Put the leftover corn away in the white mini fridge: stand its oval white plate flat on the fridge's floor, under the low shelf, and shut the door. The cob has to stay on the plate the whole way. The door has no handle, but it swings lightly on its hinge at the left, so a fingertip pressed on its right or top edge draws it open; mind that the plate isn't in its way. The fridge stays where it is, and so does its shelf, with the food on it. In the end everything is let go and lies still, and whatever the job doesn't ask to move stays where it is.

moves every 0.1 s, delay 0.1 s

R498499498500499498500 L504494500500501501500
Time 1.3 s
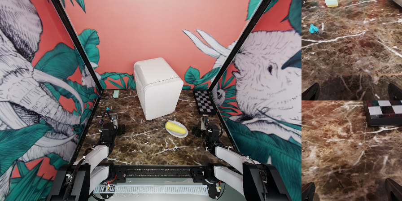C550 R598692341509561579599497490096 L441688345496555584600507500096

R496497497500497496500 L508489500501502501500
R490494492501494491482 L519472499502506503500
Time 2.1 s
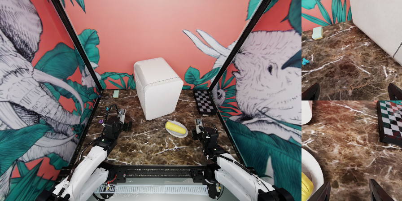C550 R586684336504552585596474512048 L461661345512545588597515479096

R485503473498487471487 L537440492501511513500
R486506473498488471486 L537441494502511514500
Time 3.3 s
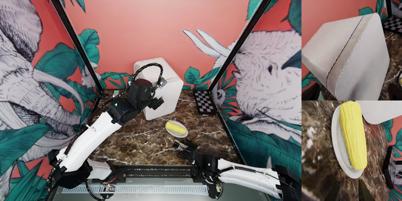C550 R564688315494549587537420548022 L512601352542539582566549443096

R504494501504502496500 L553506535504517512500
R504493502503502498500 L538504525504514508500
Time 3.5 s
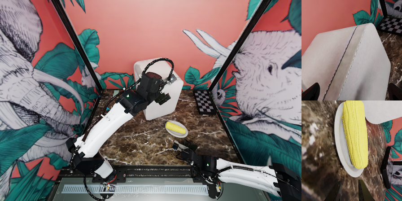C550 R564688315495549587534419548022 L522602359546541579558554439096

R503494502503502498500 L526498517504510505500
R503494501502502499500 L511493508503506502500
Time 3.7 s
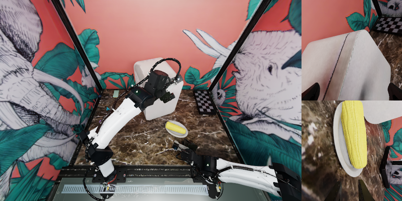C550 R564688315495548587534418547022 L529605363549543576551557435096

R503494501502502499500 L503491504502504500500
R502495501 L499493502
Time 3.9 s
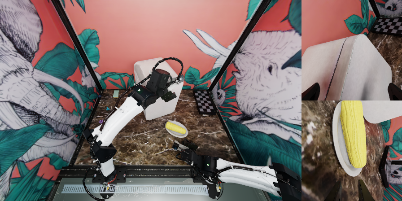C550 R565688315497548588532418546022 L531604364551542575548559435096

R500495502 L499496502
R498495501 L499496502
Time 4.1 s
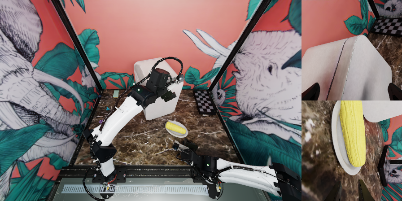C550 R565687315497547588532417546022 L531604364552542575547559434096

R498497501 L500495502
R499498500 L500496502
